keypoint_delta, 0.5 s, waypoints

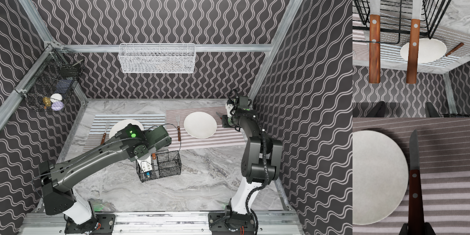R 277 773 574, -10 87 49, 99 9 5, 16. L -146 648 363, -22 80 55, -94 -2 -34, 44. Camera 888, 0 78 62, 100 0 0

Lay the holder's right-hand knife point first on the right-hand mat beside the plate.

R506504506512500505502497503 L500509504491495496482503492
